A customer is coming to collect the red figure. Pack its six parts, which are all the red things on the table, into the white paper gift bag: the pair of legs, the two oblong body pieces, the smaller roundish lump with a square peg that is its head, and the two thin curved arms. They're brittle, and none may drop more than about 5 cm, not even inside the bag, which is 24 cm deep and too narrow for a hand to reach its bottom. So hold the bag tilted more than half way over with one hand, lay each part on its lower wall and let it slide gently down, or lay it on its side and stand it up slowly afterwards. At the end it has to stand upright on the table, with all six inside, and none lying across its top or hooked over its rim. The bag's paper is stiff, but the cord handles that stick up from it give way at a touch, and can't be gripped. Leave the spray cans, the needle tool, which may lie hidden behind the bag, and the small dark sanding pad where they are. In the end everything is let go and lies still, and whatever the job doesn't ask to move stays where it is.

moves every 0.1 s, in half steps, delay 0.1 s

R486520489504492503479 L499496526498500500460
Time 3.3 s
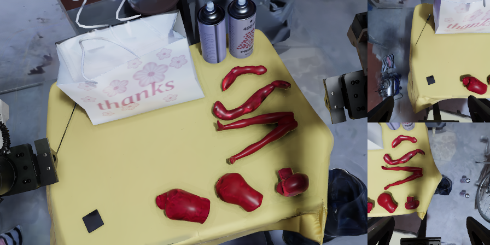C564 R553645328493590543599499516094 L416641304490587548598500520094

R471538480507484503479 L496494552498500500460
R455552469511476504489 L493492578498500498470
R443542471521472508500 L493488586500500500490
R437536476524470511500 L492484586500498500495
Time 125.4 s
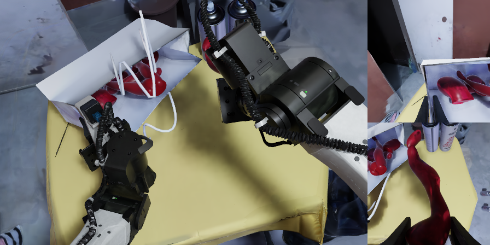C564 R506643331484583554598508517051 L428662335433511574575515565006

R467506469475468505500
R476516477481480504500
R476510487486486508500
R476504497490490508500
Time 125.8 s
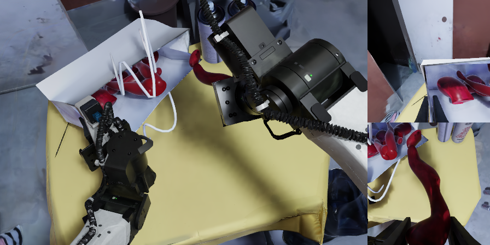C564 R504642328478587544596510528051 L428662335433511574575515565006

R476502499492490509500
R479500502494492509500
R484498499497496507500
R490496500
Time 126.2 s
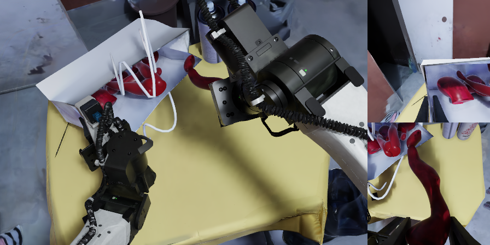C564 R502643327475589539594513530051 L428662335433511574575515565006

R494494501
R496498501
hold
hold
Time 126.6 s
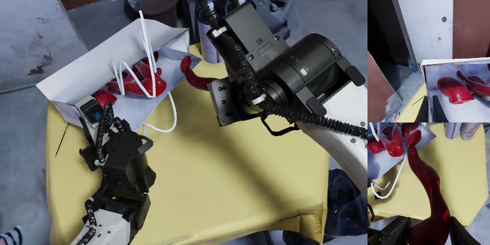C564 R501643327474588539594514531051 L428662335433511574575515565006

hold
R491504513
R484508521
R468520541
R457526555506502503500
R449530565506502503500
R446530571507502505500
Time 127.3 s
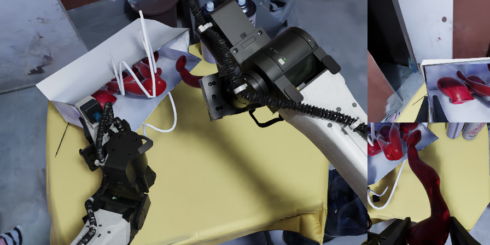C564 R497648332475589537594514531051 L428662335433511574575515565006

R457518553507502505500
R457516553507502505500
R454514556507502505500
R460510549507502505500
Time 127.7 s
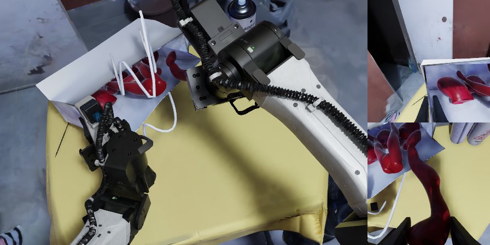C564 R491653341475589537594514531051 L428662335433511574575515565006

R455522552506502503500
R455526554
R460516547505502505500
R460520547506502503500
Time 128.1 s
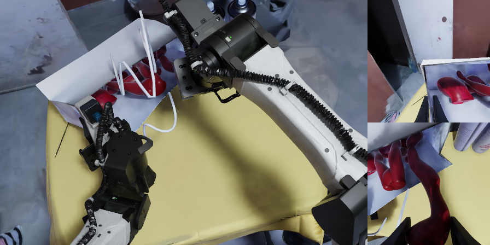C564 R486657347474589538594514531051 L428662335433511574575515565006

R463518542
R461516545506502503500
R471512533
R477512526
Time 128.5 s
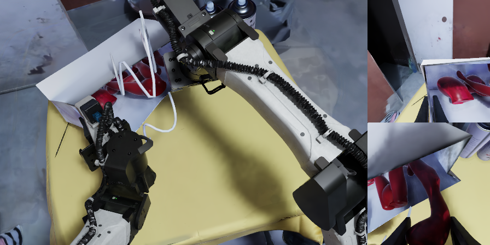C564 R480662355474588538594514531051 L428662335433511574575515565006

R477508522
R477506524
R479510522
R480512519
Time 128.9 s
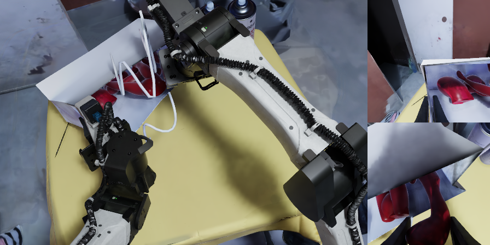C564 R477663358473588539594515531051 L428662335433511574575515565006

R482510517
R483508515
R482508517
R485508513
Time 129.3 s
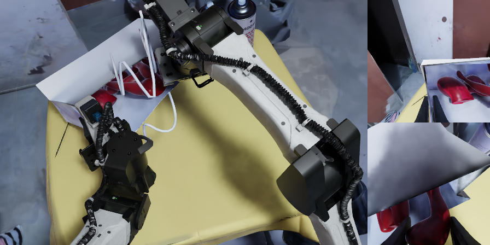C564 R475665361473588539594515531051 L428662335433511574575515565006

R491508506
R493506503
R494504501
R494504501
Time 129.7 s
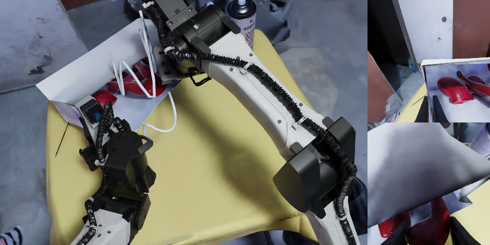C564 R475665362473588539594515531051 L428662335433511574575515565006

R494504501
R496504501
R497502504
R501500504
R501498504
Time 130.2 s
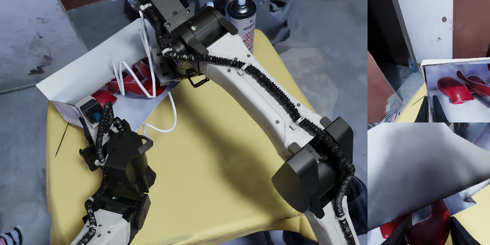C564 R474666361473588539594515531051 L428662335433511574575515565006

R501498504
R501498504
hold
hold
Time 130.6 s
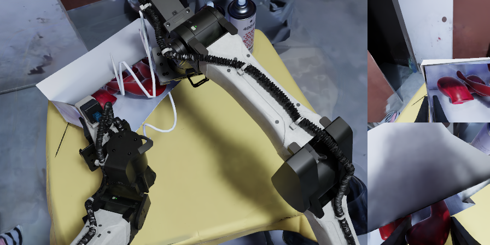C564 R474666362474588540594515531051 L428662335433511574575515565006

hold
hold
hold
R500500500500500500514
R500500500500500500514
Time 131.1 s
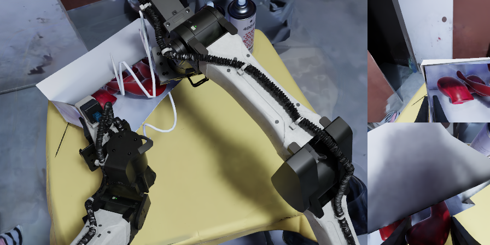C564 R474666362474588540594514530053 L428662335433511574575515565006

R500500500500500500509
hold
R503502496
R503502496
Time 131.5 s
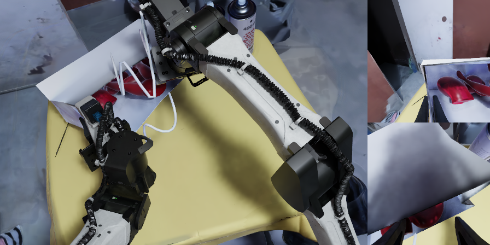C564 R474665362473587541594515531064 L428662335433511574575516565006

R513494484
R524486470
R540472451
R554446433
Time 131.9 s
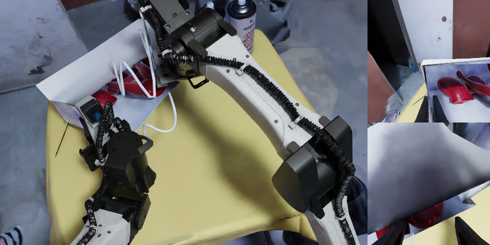C564 R475668361475589538594514530064 L428662335433511574575516565006

R543432445505500505500
R546430442507500507500
R551446435
R548470440
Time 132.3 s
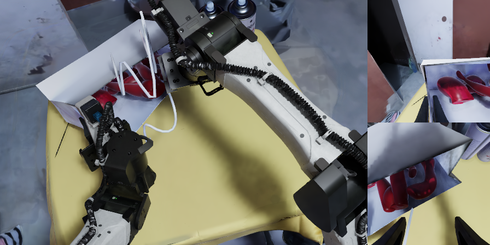C564 R481661354474588540594514530064 L428662335434511574575516565006

R549472436
R551476435
R554482429
R538476450
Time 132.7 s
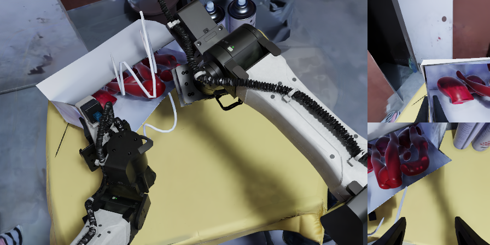C564 R487659345475589539594514530064 L428662335434511574575516565006

R532478459
R530488461
R532496459
R528490461
